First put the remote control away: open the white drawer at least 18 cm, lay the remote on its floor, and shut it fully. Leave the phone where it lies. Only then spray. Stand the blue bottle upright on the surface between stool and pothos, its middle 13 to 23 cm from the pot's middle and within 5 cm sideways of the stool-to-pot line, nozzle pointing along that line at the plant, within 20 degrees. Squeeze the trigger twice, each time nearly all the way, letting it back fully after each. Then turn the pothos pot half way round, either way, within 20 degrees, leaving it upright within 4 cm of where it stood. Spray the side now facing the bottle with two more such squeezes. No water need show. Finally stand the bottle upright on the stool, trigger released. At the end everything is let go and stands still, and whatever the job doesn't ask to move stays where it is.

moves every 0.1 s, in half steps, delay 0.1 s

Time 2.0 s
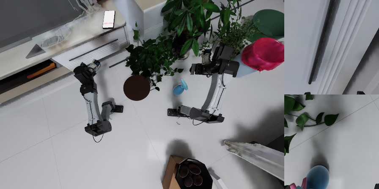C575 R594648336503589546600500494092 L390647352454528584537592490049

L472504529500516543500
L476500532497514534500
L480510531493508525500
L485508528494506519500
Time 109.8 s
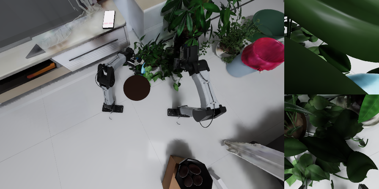C575 R565653357498577564600500504057 L503681358588533466465498406091

hold
L494516499498500500500
L490532498496502497500
L487548493
L483556495497502495500
L480558490497500495500
L478562490497498493500
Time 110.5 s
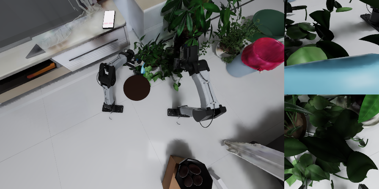C575 R565653357498577564600500504057 L503686357588530464463498407091

L480562488497494495500
L480558486494492497500
L482552486490488500500
L482546486489484504500
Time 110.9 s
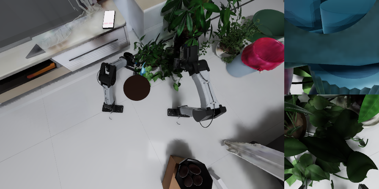C575 R565653357498577564600500504057 L502695357591526466464503407091

L484536487487480506500
L486522489486478508500
L486508489482482511500
L486502489481486513500
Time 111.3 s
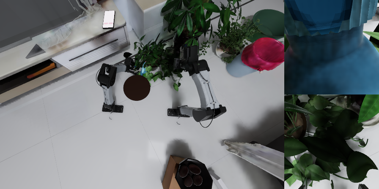C575 R565653357498577564600500504057 L502701356593523473470507405091

L489498494490490510500
L490494498497492507494
L490494498501494506494
L490494498503494507488
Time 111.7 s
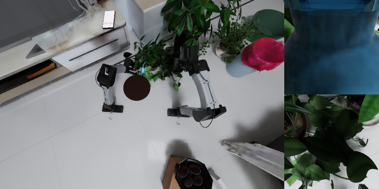C575 R565653357498577564600500504057 L501702355594523474474497404088

L490494498503494507488
L491494496503494505488
L491492496503494505488
L491494496503496507494
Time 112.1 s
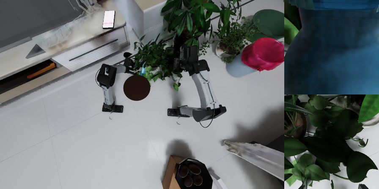C575 R565653357498577564600500504057 L501702355594523474474497404082

L491494496503496507494
L492490498505502505494
L496486501505506505504
L499484506510512502500
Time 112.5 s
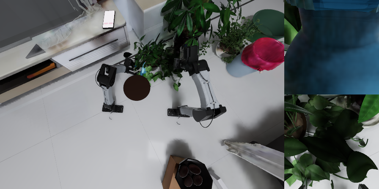C575 R565653357498577564600500504057 L501702354593525472473493404082

L504484511515516497500
L506484511520518492500
L508484510523518488500
L508488510523520486500
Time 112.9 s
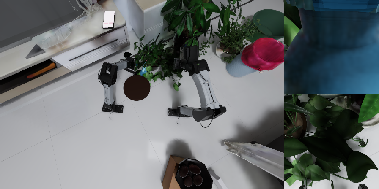C575 R565653357498577564600500504057 L501702355589528465467487407082

L511490508523520486500
L510492510523520484500
L511494508523520484500
L509494506521514486500
